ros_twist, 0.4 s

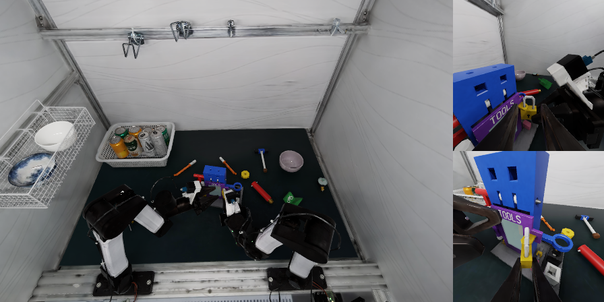R 269 -62 92, 93 31 -22, 31 -95 0, 14. L 271 -15 150, 32 -94 8, -95 -32 -3, 33. Camera -138 -58 879, 65 -1 -76, -2 -100 -1

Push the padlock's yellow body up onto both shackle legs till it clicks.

right_twist: {linear: {x: -0.005, y: 0.001, z: -0.035}, angular: {x: -0.04, y: 0.05, z: 0.02}}
right_gripper: {position: 0.009}
left_twist: {linear: {x: 0.000, y: 0.000, z: 0.000}, angular: {x: 0.00, y: 0.00, z: 0.00}}
left_gripper: {position: 0.033}
